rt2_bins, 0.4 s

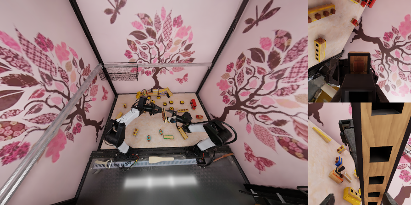R 286 -43 196, 42 91 5, 54 -29 79, 58. L 311 8 221, 4 -94 -33, 50 -26 82, 31. Camera -140 80 871, 64 -3 -77, -4 -100 0

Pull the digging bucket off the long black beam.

0 134 132 136 126 122 128 97 129 128 128 128 128 128 255
